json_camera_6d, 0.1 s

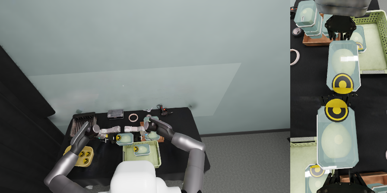R -87 340 1216, -49 49 72, 2 -82 57, 25. L -240 347 1213, 54 42 73, 13 81 -57, 25. Camera 1283, -3 -67 -75
{"right": {"position": [-0.087, 0.340, 1.216], "rotation": [-0.870, -0.297, -0.393, 0.021, -0.820, 0.572], "gripper": 0.025}, "left": {"position": [-0.240, 0.347, 1.213], "rotation": [0.832, -0.398, -0.386, 0.126, 0.813, -0.568], "gripper": 0.025}}

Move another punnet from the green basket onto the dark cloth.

{"right": {"position": [-0.132, 0.318, 1.255], "rotation": [-0.866, -0.297, -0.402, 0.019, -0.823, 0.568], "gripper": 0.026}, "left": {"position": [-0.276, 0.325, 1.255], "rotation": [0.828, -0.404, -0.389, 0.130, 0.813, -0.568], "gripper": 0.026}}
